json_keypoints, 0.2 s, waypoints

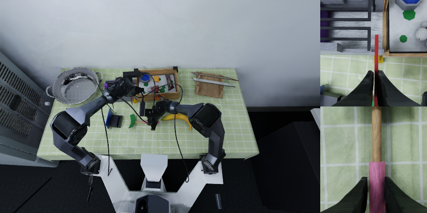R 232 15 21, 1 33 -94, 100 -3 0, 17. L 345 110 169, 44 4 -90, 7 -100 -1, 4. Camera -142 -29 938, 46 -2 -89, 0 -100 2
{"right": {"points": [230.5, -25.5, 134.1, 213.5, 15.1, 21.0, 250.0, 14.0, 21.0]}, "left": {"points": [292.7, 105.0, 276.8, 345.9, 98.5, 168.8, 344.2, 122.0, 169.1]}}

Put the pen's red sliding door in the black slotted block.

{"right": {"points": [230.7, -24.4, 126.7, 222.5, 16.8, 13.9, 242.5, 16.3, 14.0]}, "left": {"points": [259.8, 117.4, 278.7, 315.3, 111.1, 172.0, 314.2, 131.0, 172.1]}}
